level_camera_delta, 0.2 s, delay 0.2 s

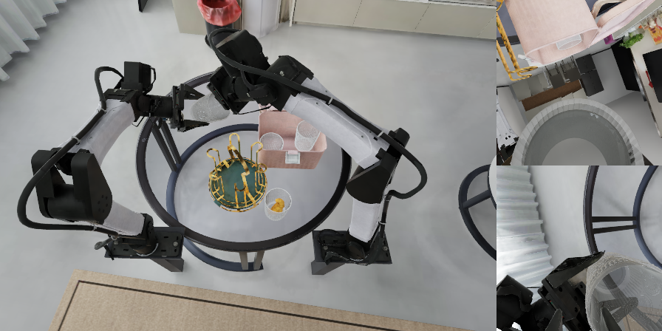R -81 499 492, -54 63 55, 56 76 -33, 27. L -119 586 502, 92 34 19, -5 -36 93, 71. Camera 833, 1 87 49, 100 -1 0

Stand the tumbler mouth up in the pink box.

R481521508499503499501 L500500500500500500459
